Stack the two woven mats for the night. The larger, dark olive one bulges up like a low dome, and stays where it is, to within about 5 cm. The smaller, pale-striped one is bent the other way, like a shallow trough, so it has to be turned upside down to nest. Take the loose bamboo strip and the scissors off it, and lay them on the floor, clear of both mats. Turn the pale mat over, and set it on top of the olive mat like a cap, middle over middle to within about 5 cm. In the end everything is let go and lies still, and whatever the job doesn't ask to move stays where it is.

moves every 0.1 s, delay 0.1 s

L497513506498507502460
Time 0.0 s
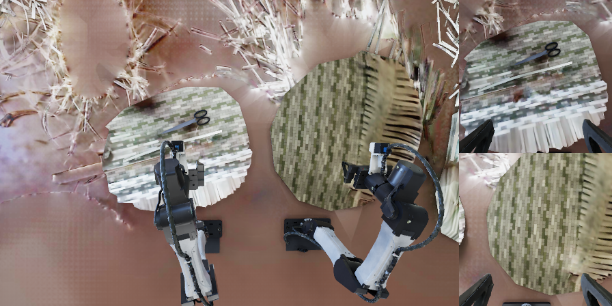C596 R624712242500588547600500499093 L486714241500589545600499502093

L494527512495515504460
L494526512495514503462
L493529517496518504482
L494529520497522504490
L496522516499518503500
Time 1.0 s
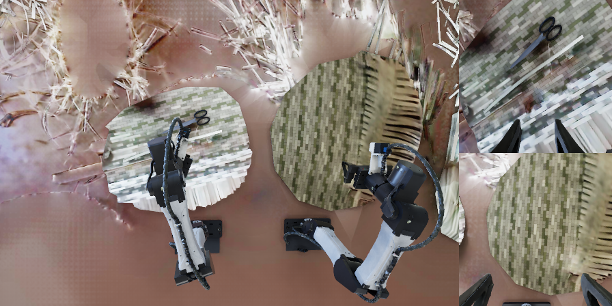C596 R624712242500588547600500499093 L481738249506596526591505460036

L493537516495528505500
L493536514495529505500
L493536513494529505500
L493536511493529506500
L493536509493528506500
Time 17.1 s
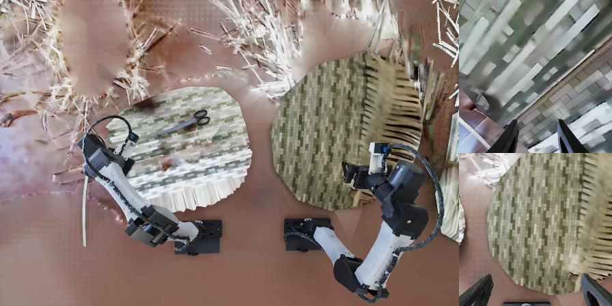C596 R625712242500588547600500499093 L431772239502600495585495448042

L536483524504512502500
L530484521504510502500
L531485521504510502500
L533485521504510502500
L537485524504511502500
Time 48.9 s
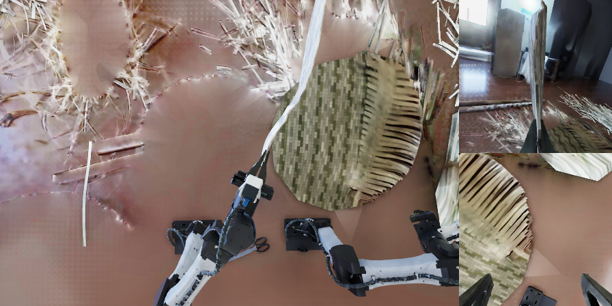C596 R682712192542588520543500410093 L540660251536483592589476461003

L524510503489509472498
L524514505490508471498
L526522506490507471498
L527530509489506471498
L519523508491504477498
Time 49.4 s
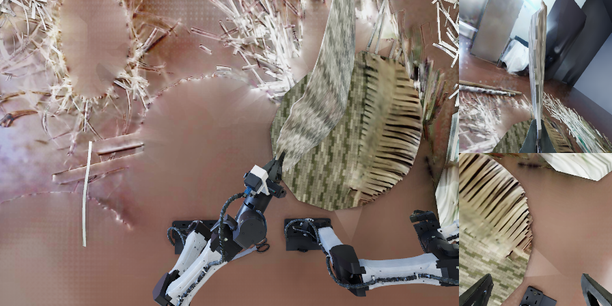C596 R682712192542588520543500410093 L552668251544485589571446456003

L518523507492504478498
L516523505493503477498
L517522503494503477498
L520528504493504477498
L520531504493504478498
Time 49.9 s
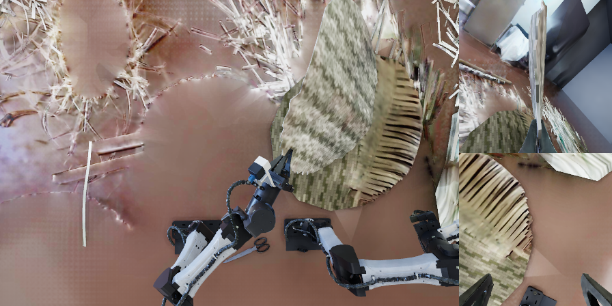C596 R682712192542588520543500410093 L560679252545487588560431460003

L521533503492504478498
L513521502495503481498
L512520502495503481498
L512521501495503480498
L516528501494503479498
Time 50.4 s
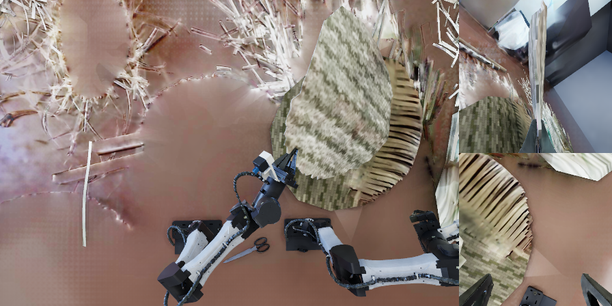C596 R682712192542588520543500410093 L568693253547489587548420464003

L512523501494503483498
L513526501494503484498
L513527502494503484498
L517531502493504482498
L512524501494504485498
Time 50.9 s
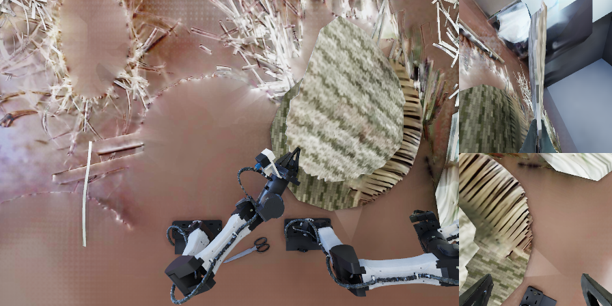C596 R682712192542588520543500410093 L575706253549490587536412470003

L512526502493504485498
L513526502494504485498
L517531503493505483498
L513526501494504486498
L513528501493504487498
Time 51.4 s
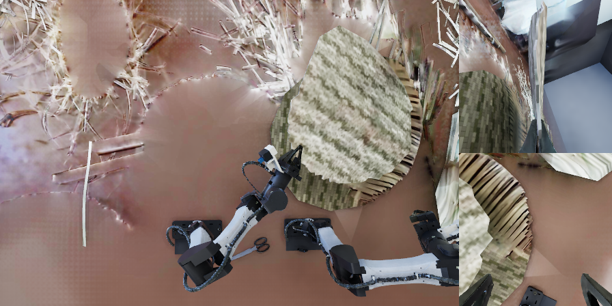C596 R682712192542588520543500410093 L580718255551493586529407476003

L514528501494504487498
L517532502493505485498
L512525501494504488498
L512526501493504489498
L513526501494504488498
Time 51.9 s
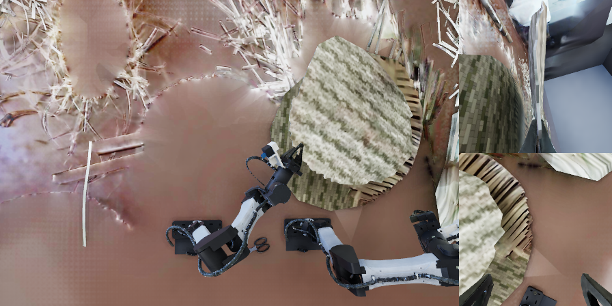C596 R682712192542588520543500410093 L586731257553498585524404482003

L517532503493504487498
L514525501494504489498
L515523501494504490498
L517518502494504488498
L519522504494504488498
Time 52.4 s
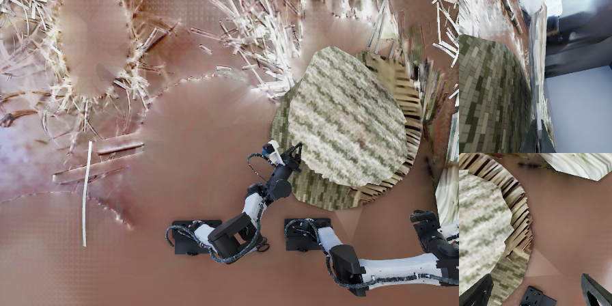C596 R682712192542588520543500410093 L592746258555503584521403490003

L515520502494503489498
L513519501495503491498
L511519500495502493498
L511521500495502494498
L509521499494502495498
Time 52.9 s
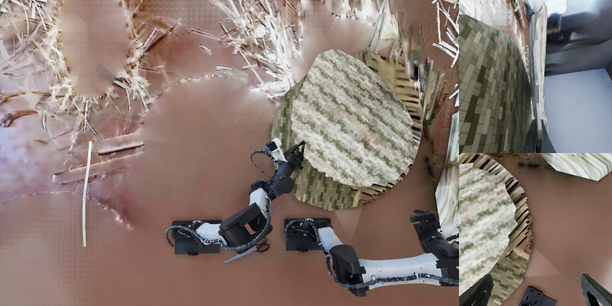C596 R682712192542588520543500410093 L597753259556503583514401493003

L507520499494502496498
L505519499495502497498
L505520499495502498498
L505521498495502499498
L505522498494502499498
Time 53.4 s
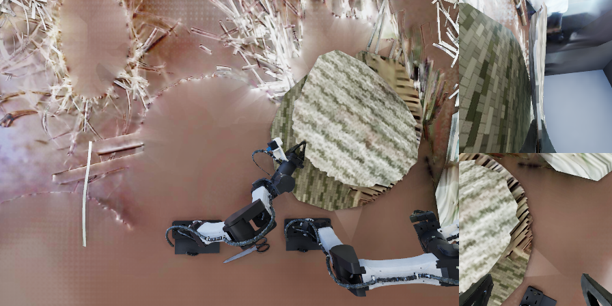C596 R682712192542588520543500410093 L599756260557502582512401494003

L505523498494502500498
L504522497494502500498
L503520497494502500498
L501519497494501501498
L501519497495501501498
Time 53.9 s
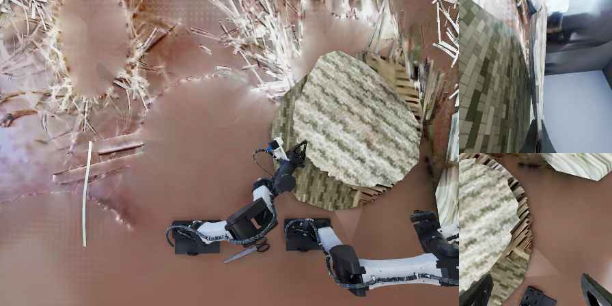C596 R682712192542588520543500410093 L600757260557502582511401495003

L501519497495502501498
L501519497495501501498
L501517497495501501498
L500515497496501502498
L500513498497501503498
L500512498498501504498
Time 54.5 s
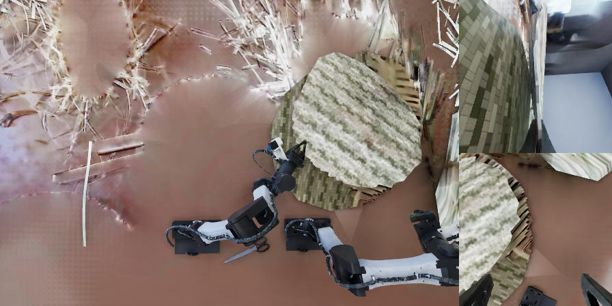C596 R682712192542588520543500410093 L600759260557503582508400498003

L500510498498501504498
L500510498498501504498
L500510498498501504498
L500510498498501504498
L500510498498501504498
L500510498498501504498
L500509498498501504498
L500509498498501504498
L500509498499501504498
L500509498499501504498
L500509498499501504498
L500508498499501504498
L500508498499501504498
L500508498499501503498
L500508498499501503498
L500507498499501503498
L500506499499501503498
L500505499
L500505499
L499511498493500506528
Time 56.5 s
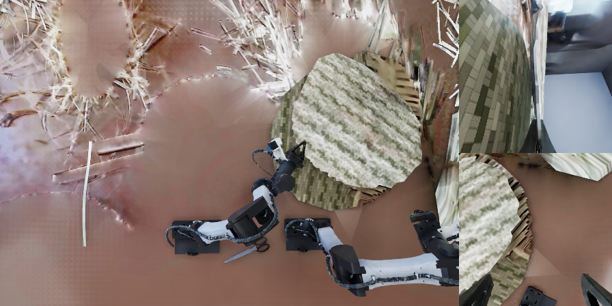C596 R682712192542588520543500410093 L600760260558503582508400499003

L498518498486500509528
L495511500483497507520
L495486508485492499500
L494490509483491500500
L494496510481490501500
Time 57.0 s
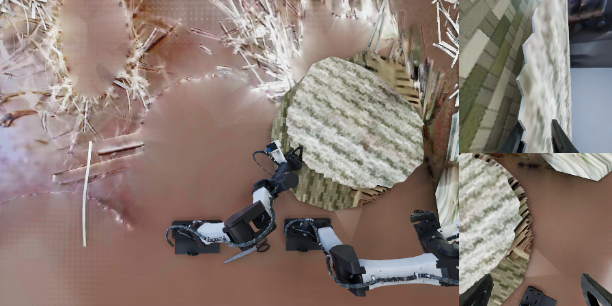C596 R682712192542588520543500410093 L599773255558535574531407520030

L487499501483490500500
L480501491486491500500
L472498482490491499500
L469493476495491497500
L470472475498491496500
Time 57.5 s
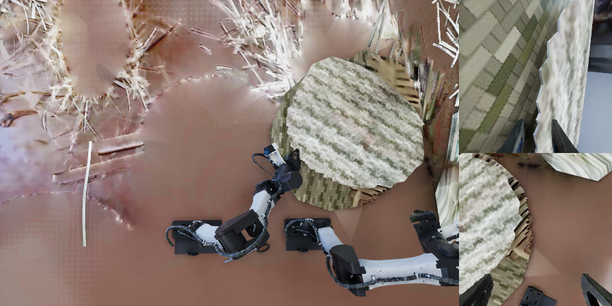C596 R682712192542588520543500410093 L593775247554551567537414535030

L472452477500491494500
L476431483502490492500
L480412490506488488500
L488425504507487487500
L491447513507486488500
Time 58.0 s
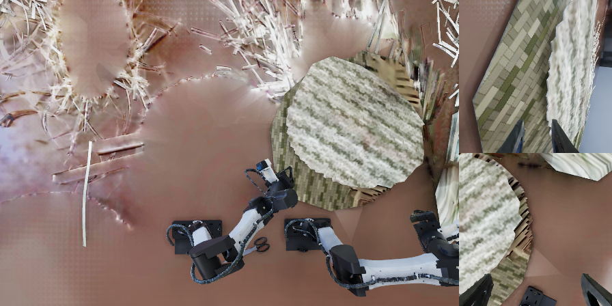C596 R682712192542588520543500410093 L585765232554558561544419539030

L496465521506486489500
L500465523508486487500
L503461525509486485500
L505459525510486484500
L506459524510488484500
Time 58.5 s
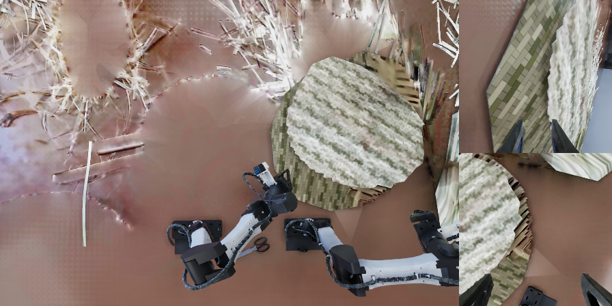C596 R682712192542588520543500410093 L582763231550560562544421542030

L507462520509491486500
L506469515508493489500
L504477511506495492500
L502484507504497494500
L502491503502499496500
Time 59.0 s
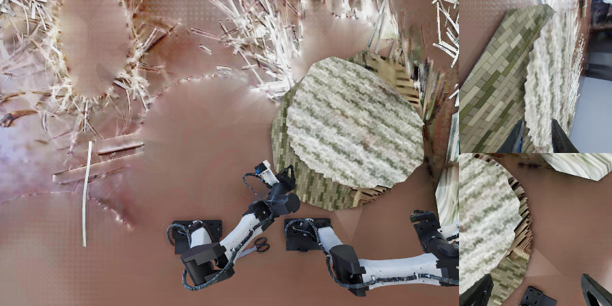C596 R682712192542588520543500410093 L584755236550550570532414539030

L501496501
hold
L500502500
L499503499
L500503499
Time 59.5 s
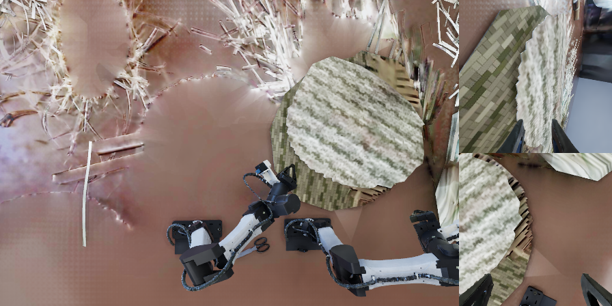C596 R682712192542588520543500410093 L584753237551548571529412538030

L500503499
L500503499
L500503498
L500502498
L500503498
L500502498
L500502499
L500502499
L499502499
L499502499
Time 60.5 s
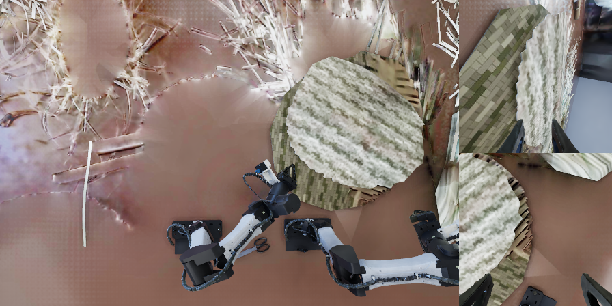C596 R682712192542588520543500410093 L584753237551548571529412538030

L499502499
L499502499
L499502499
hold
hold
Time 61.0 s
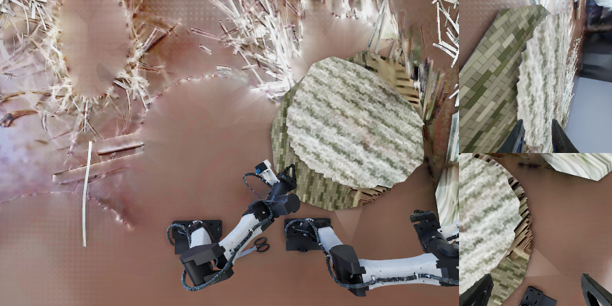C596 R682712192542588520543500410093 L584753236551548571530413538030

hold
hold
hold
hold
hold
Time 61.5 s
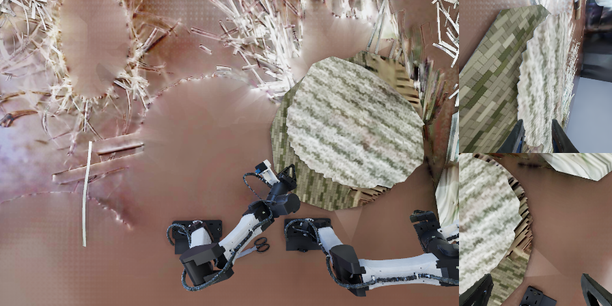C596 R682712192542588520543500410093 L584754236551549571530413538030

done
